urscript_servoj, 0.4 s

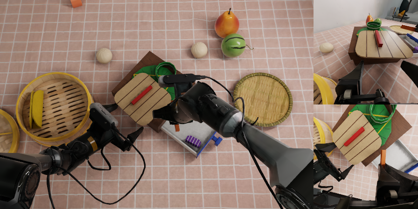R joints 40 103 -78 -1 55 36, 316 -45 119, 20 15 -97, 9 -99 -13, 9. L joints -16 106 -28 38 -52 -10, 337 93 60, 61 -66 -43, -73 -68 0, 99. Camera 16 7 941, 38 0 -93, -5 -100 -2
servoj([0.7017, 1.7956, -1.3613, -0.0208, 0.9517, 0.6239]) # right
rq_move(231) # right
servoj([-0.2711, 1.8585, -0.4879, 0.6558, -0.9125, -0.1775]) # left
rq_move(1) # left

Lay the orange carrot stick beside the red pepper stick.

servoj([0.7452, 1.8784, -1.5118, -0.0747, 0.9699, 1.0341]) # right
rq_move(244) # right
